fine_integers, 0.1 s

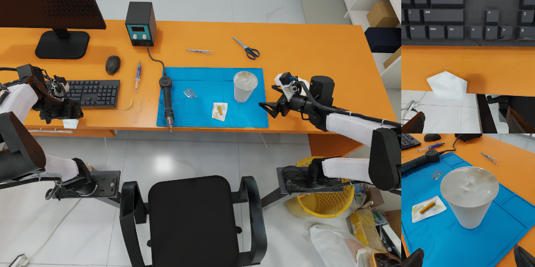R 297 -257 111, 57 70 -43, 77 -64 -1, 91. L 250 485 75, 23 1 -97, 2 -100 0, 83. Camera -185 15 841, 42 -2 -91, -2 -100 1
29696,-25745,11103,-21104,-9807,-13220,9127,24975,48450,7454,-31169,-286,-3678,8336

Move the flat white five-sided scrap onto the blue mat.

29696,-25745,11103,-21112,-9801,-13233,9180,25430,50006,7036,-31282,-448,-3423,8324
